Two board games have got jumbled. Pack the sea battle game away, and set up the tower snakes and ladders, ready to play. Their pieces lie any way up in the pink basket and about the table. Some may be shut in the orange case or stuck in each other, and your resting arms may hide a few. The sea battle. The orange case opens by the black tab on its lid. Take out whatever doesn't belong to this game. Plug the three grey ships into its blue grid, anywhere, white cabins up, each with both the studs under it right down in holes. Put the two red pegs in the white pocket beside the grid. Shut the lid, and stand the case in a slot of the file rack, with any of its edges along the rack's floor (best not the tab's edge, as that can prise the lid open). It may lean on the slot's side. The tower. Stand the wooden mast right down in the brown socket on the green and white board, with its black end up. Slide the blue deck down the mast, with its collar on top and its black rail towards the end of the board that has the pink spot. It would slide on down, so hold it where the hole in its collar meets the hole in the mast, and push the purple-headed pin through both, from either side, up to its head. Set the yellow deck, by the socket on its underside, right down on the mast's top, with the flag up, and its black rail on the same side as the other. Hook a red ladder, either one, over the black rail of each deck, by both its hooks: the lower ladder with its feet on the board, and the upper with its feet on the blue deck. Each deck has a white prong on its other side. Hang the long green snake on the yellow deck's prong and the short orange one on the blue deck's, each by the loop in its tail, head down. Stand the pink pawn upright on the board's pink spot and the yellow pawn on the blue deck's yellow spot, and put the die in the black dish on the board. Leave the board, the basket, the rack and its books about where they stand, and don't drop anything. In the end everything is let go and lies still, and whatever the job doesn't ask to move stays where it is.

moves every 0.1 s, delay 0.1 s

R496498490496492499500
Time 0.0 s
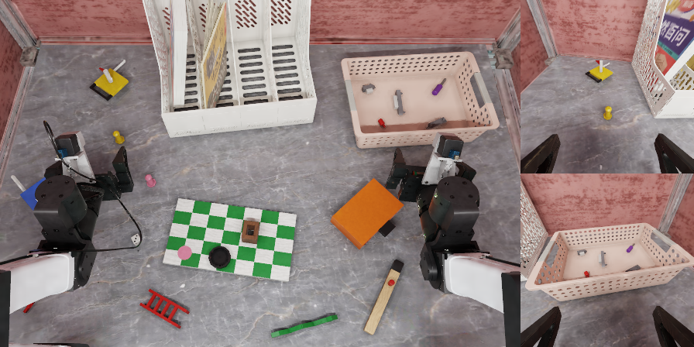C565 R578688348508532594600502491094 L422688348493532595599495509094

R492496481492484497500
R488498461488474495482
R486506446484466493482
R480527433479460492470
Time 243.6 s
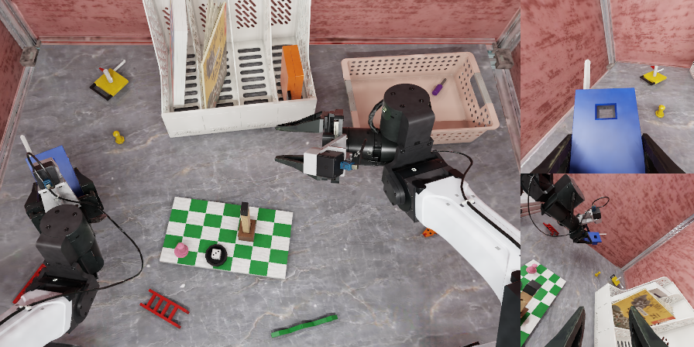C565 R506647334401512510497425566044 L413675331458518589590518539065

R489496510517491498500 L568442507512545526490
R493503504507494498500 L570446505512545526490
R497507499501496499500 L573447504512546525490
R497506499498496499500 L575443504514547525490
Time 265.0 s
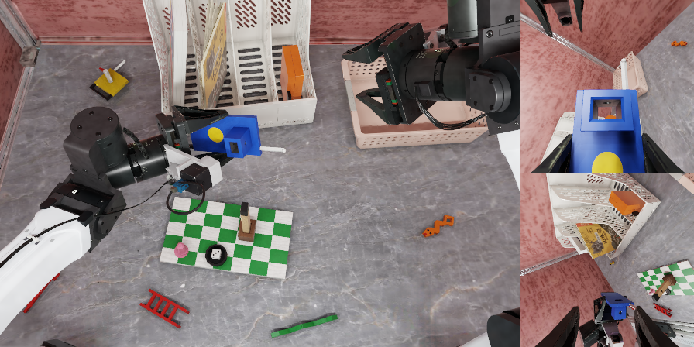C565 R537624347449571550545571445053 L489647335590514542512583446064

R563542534498499467495
R562541537499499468500
R560543539500500469495
R558544541501500469500
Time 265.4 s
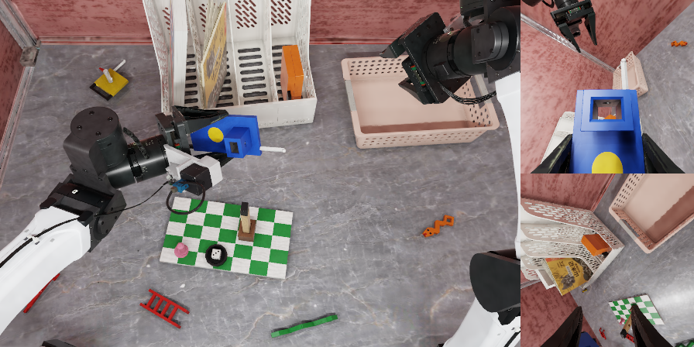C565 R555639360473584547563553443047 L489647335590514542512583446064

R555545542502500470495
R555548545503501471500
R554553546503501472500
R553555547504502473500
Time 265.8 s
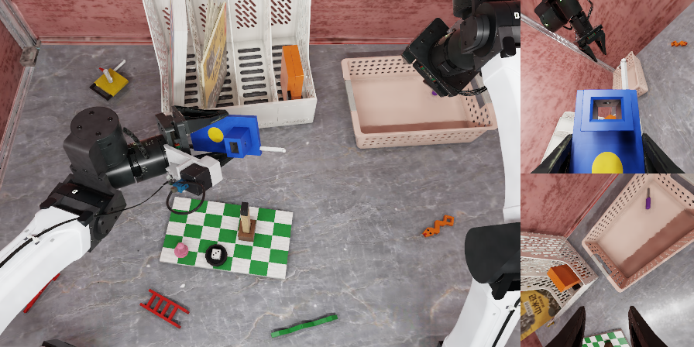C565 R570655371496588546574534442043 L489647335590514542512583446064

R551555547504502474500
R549555547505502475500
R546556545505501476500
R545559541505502477500
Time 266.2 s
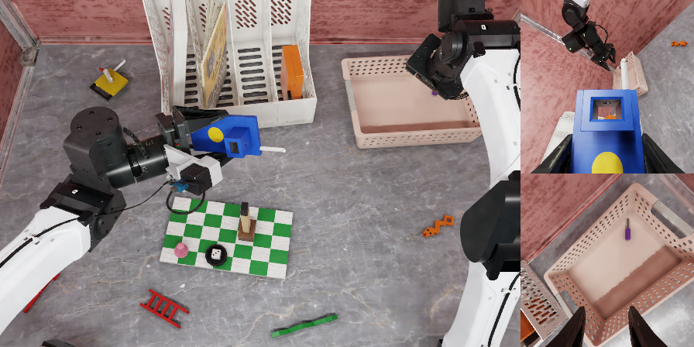C565 R582676383516587546579517441043 L489647335590514542512583446064

R539554536505502480500
R535549532505502482500
R529543527505501485500
R526540523504502486500
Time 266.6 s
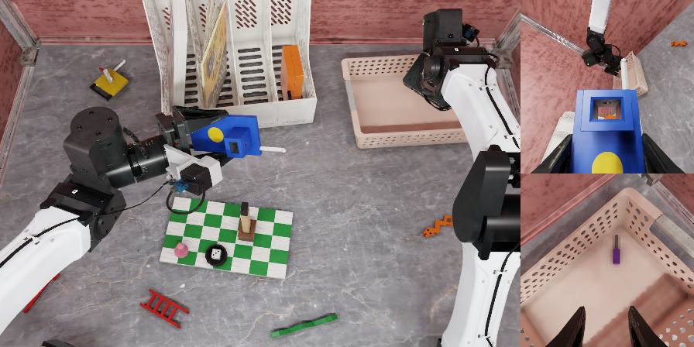C565 R591695391529583547581505441043 L489647335590514542512583446064

R520526515503502490500
R515513510503502493500
R512502505502501495500
R511497504502501496500
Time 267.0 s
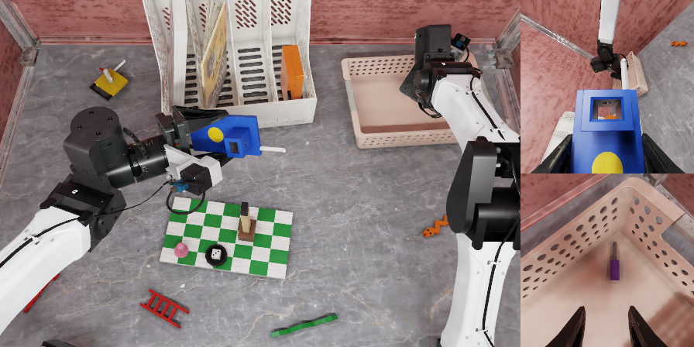C565 R593702394534581549581501441043 L489647335590514542512583446064

R510498502501501496500
R509499501500502497500
R507500500
R505501500
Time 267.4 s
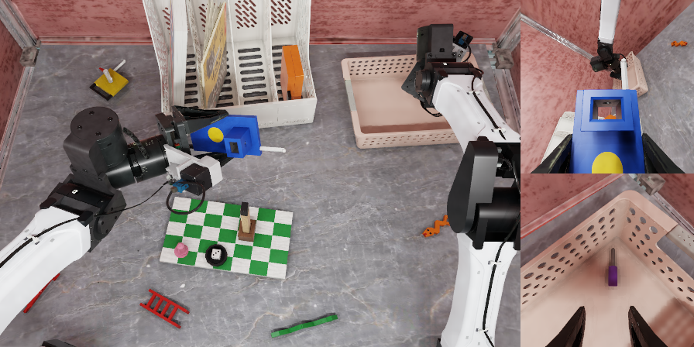C565 R595701394536579549580500440043 L489647335590514542512583446064

R502501500
hold
hold
hold
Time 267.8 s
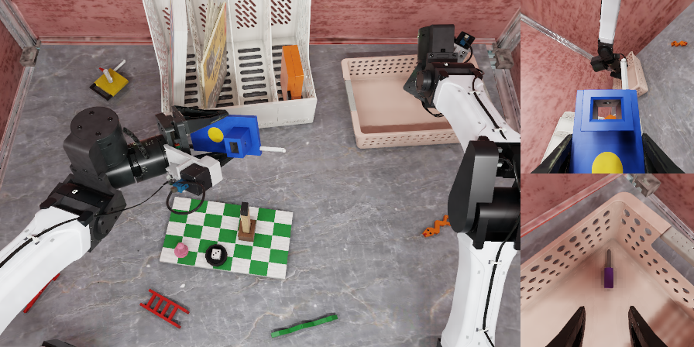C565 R596702394537579548580499440043 L489647335590514542512583446064

hold
hold
hold
hold
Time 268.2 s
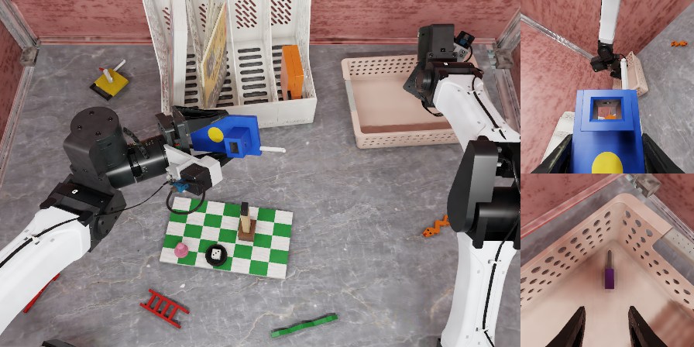C565 R596702395537579549580499440043 L489647335590514542512583446064

hold
hold
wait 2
R506507507
R513515514501501500500
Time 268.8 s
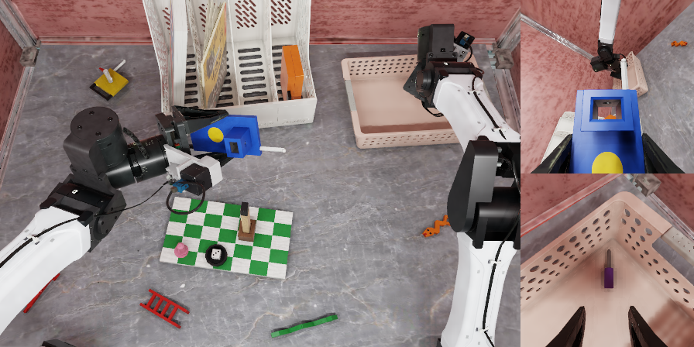C565 R596702395537579548580499440043 L489647335590514542512583446064

R516522517
R517527515
R511520512
R505510511
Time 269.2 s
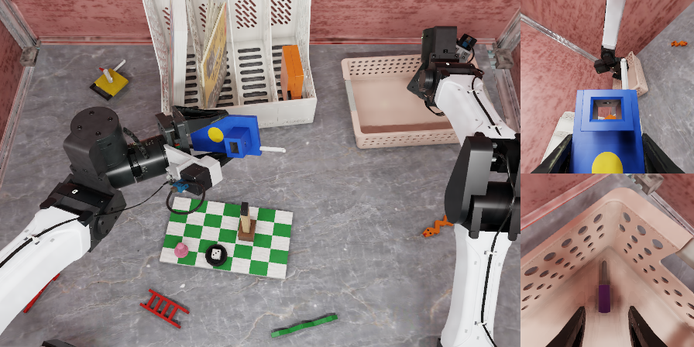C565 R602710399539580546578498438043 L489647335590514542512583446064

R500502509503499500500
R499501508
R499503506
R499503505
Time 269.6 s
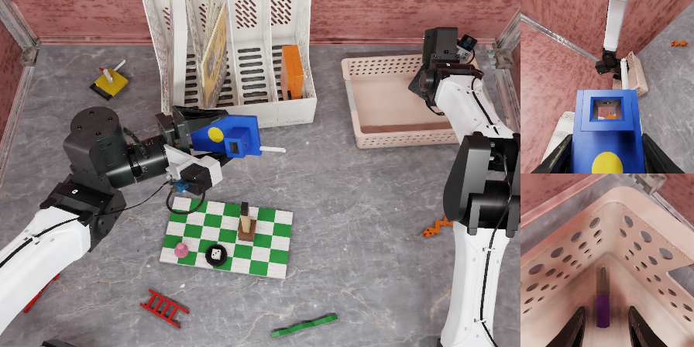C565 R602711400539579547578498438043 L489647335590514542512583446064

R499501504
R499500504
R499500504
R499501504
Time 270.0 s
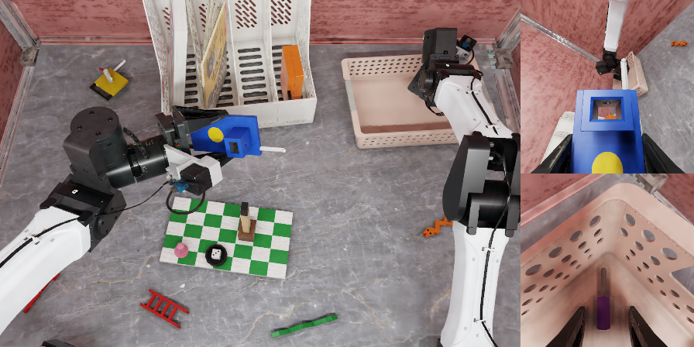C565 R602711400539579547578498438043 L489647335590514542512583446064

R499501504
R498502502
R498502501
hold
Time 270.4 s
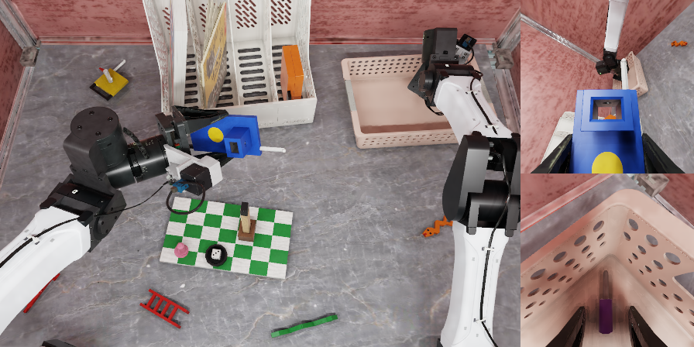C565 R602711401539578549579499438043 L489647335590514542512583446064

hold
hold
hold
R499501499499500500460
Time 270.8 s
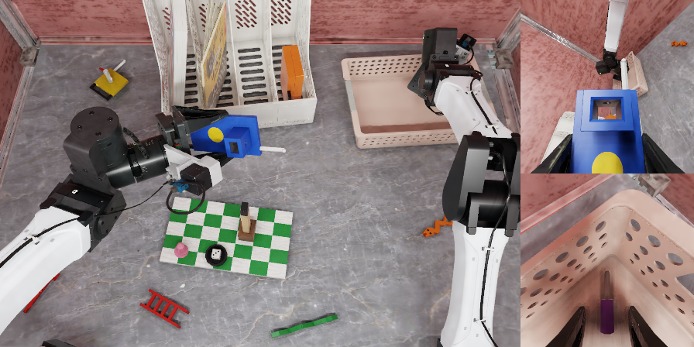C565 R602711401539578549579499439043 L489647335590514542512583446064

R499501499499500500460
R500501499499500500480
R500500499499500500490
R500500499499500500490
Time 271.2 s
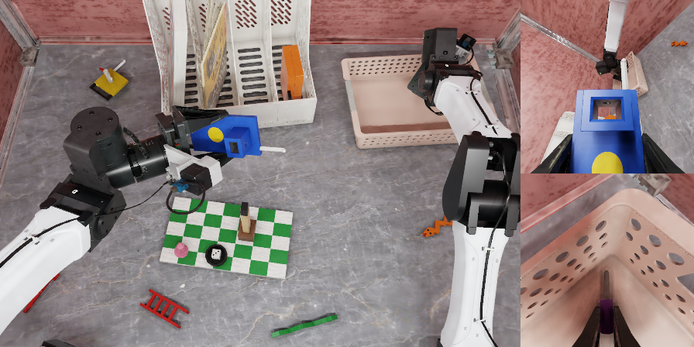C565 R602711401538578549579500439012 L489647335590514542512583446064

R500501499499500500490
hold
hold
hold
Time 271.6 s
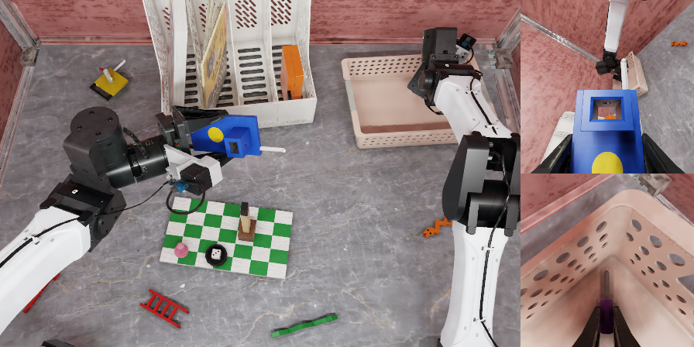C565 R602711401538579548579499439012 L489647335590514542512583446064

hold
R499488499500499501490 L500501499493500503490
R498475499499498501490 L501502498486500505490
R487464489497491506490 L501506493477501509490
R476455479497484510490 L502511488470501512490
R462450463495478515490 L500525477462502516490
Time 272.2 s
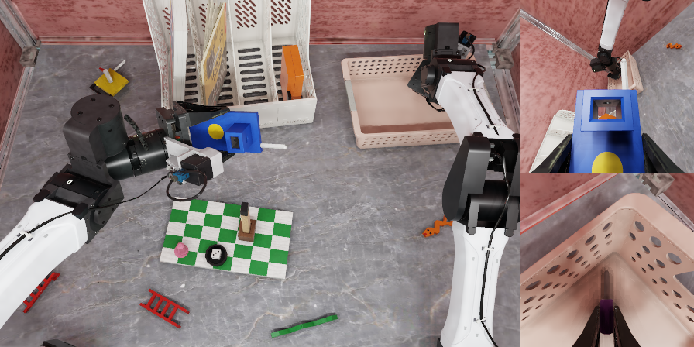C565 R599709399532583546583499444012 L490645335589524539508576436064

R453441454496474518490 L498537469456502519490
R446439452497471520490 L495550462451503522490
R441445448496470521490 L492558456448503524490
R437456444494469521490 L490562453449503524490
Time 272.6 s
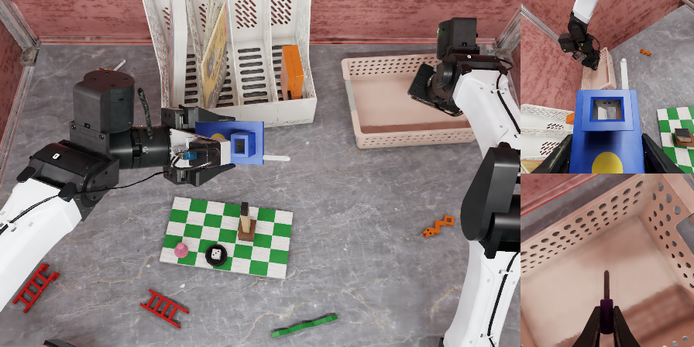C565 R586693385505589545593512465012 L491649328584548524496549413064

R436464440493468521490 L488559450451504524490
R433468437492468522490 L490551459462504518490
R430466435493468522490 L491543469473503513490
R429466434493468523490 L493536477482502508490
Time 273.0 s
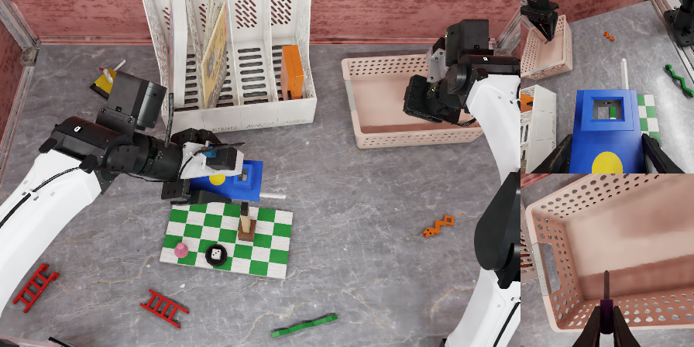C565 R570685368476591534595529490012 L489663320574567502489515402064

R430466432493468523490 L495533482488502505490
R431468431493468523490 L496529484489502504490
R432471429492468523490 L498523487491502503490
R432474427492467524490 L499515490493502502490
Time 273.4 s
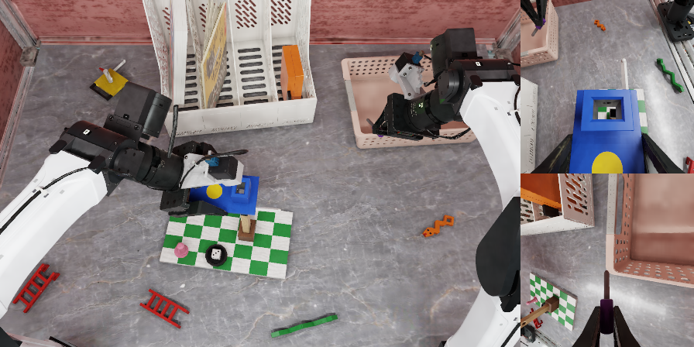C565 R550679351451586516587547514012 L488668318572569499489510401064

R433476426492467525490 L499514490493502502490
R436482426491467526490 L499514489493503502490
R438486427491467527490 L499514488492503502490
R448494437491470525490 L499513488493502502490
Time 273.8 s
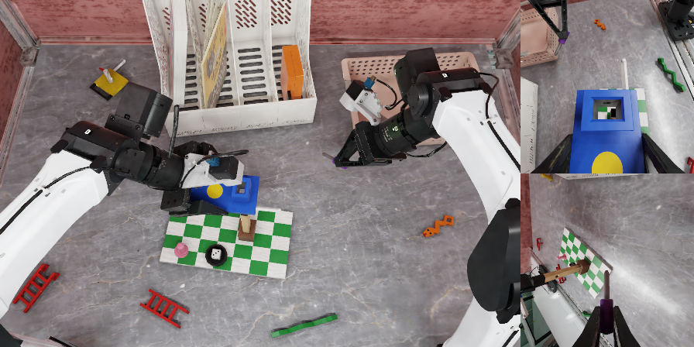C565 R531677332434574489567565535012 L488669318572570498489509401064

R456503446491474523490 L499509489494502501490
R473504464493483517490 L499503492496501500490
R486501477494491511490 L500499496
R493493486497496508490 L501498498
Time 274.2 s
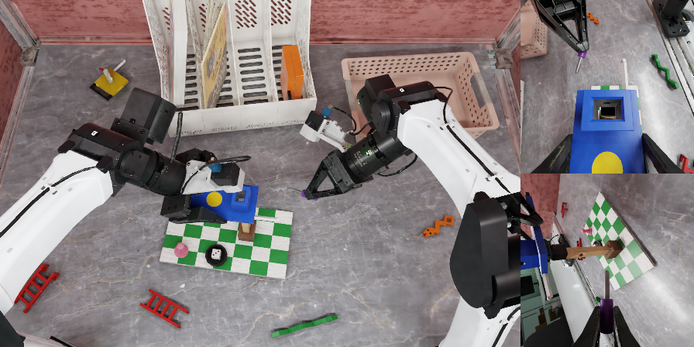C565 R521680321429563470549576544012 L487672315570571494487504401064

R495490489497498506490 L501498499
R496491490497499505490 L501498500
R497491490496500505490 L501498500
R497493492497500504490 L501498500
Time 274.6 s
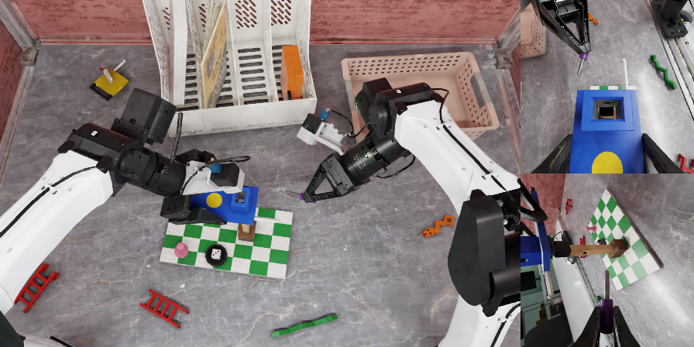C565 R521679320427561468546577544012 L487671315571570493487504401064

R498495493498500503490
R499496495
R500496497
R500496499
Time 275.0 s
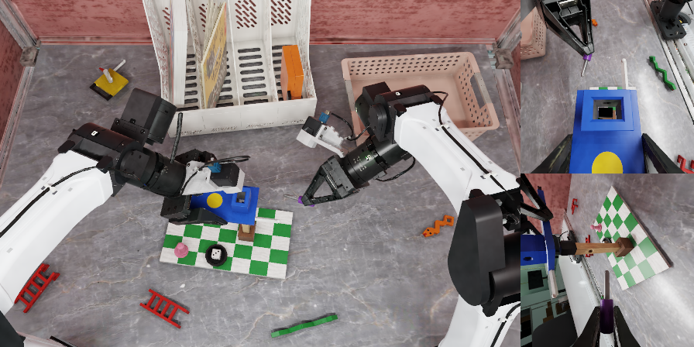C565 R520679319426558466544580541012 L488671315571570493487504401064

R500496500
R500497500
hold
hold
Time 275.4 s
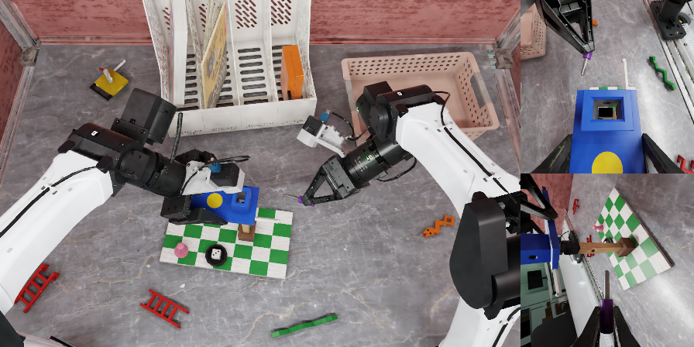C565 R520678318426558467543579543012 L488671315571570493487504401064

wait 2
L501501501
L502503502499500501490
L502503502
L502503502
L502501502
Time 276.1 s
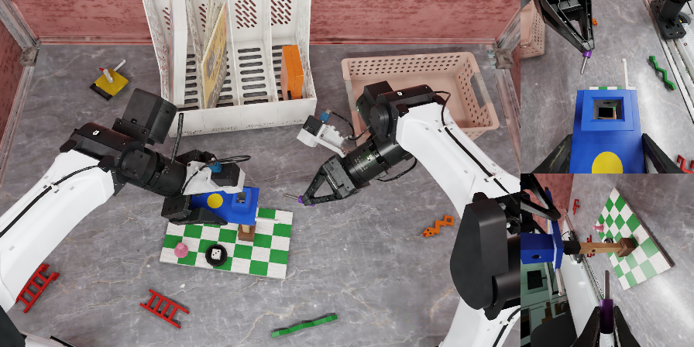C565 R520677318425558467543579543012 L488672315571570492487502401064

L501499501
L501499502
L501499502
L501499502
hold
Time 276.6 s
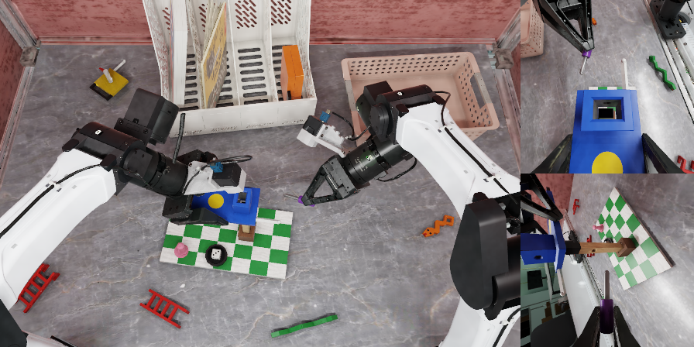C565 R520678318426558467543579543012 L488672315571570492487502401064

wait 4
L499503501
L499505501499500501490
L500508501
L500510502497500501490
L500510502
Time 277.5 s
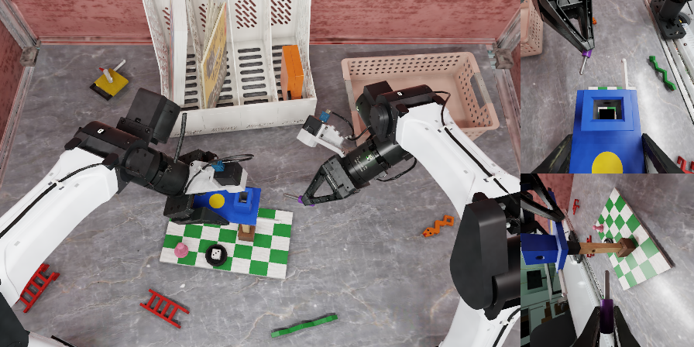C565 R520678318425558467543579543012 L488674315570571491487501401064

L500510501497500501490
L499505501
L499503500
hold
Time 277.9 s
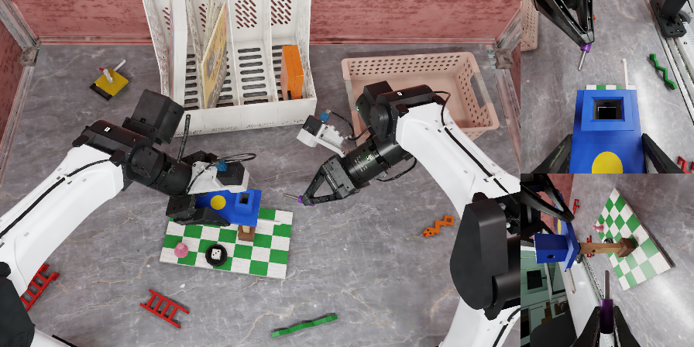C565 R520678318426558467543579543012 L488676316570571489487498401064

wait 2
L499508500
L500515501501500500490
L500522500
L499528499
L499530499
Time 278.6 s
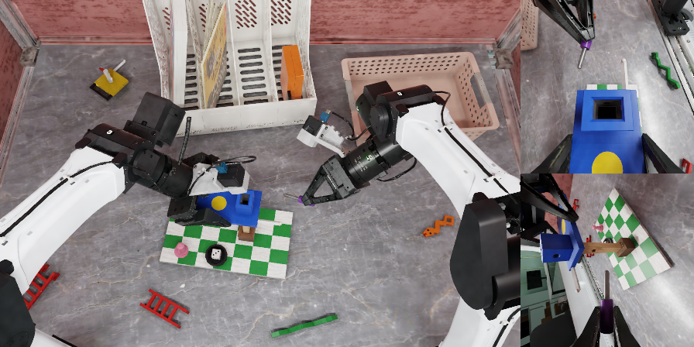C565 R520678318426558467543579543012 L489680316570571490487499401064

L499529500501501501490
L498529499
L498529499
L498526499
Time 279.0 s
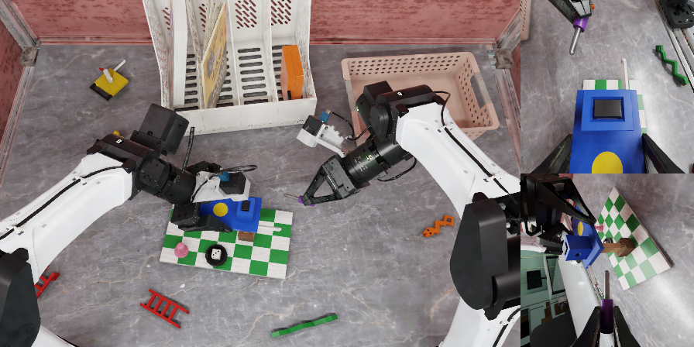C565 R520678318426558467543579543012 L489687316570571489487498401064

L498523499
L498516499
L498513499
L498513499
